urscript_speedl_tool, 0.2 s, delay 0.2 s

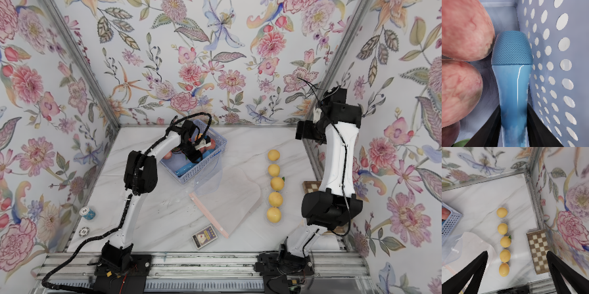R 344 563 513, 10 88 46, 98 0 -22, 92. L -112 848 614, 38 92 6, 56 -17 -81, 36. Camera 880, 0 77 64, 100 0 0

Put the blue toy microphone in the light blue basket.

speedl(in_tool([0.000, 0.000, 0.000, 0.00, 0.00, 0.00]), a=5) # right
rq_move(3) # right
speedl(in_tool([0.011, -0.004, -0.003, 0.00, 0.10, 0.07]), a=5) # left
rq_move(180) # left
